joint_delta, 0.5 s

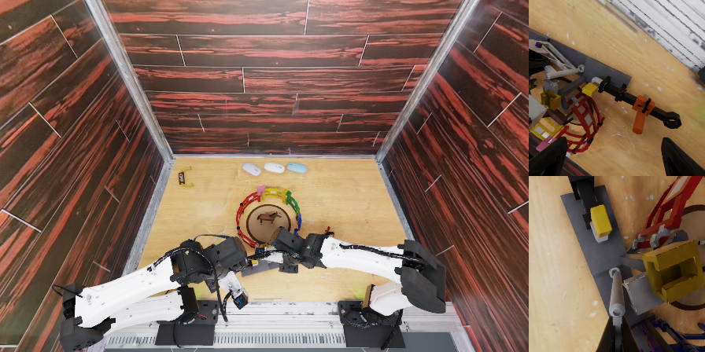R joints 64 88 54 -34 3 -25, 157 -5 90, 22 32 -92, 98 -7 21, 7. L joints -64 52 52 -71 -6 82, 95 152 172, 23 -23 -94, -53 78 -32, 83. Camera -114 51 911, 62 0 -78, 0 -100 0

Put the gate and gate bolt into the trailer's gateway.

R498507492512495496493 L500500500500500500501
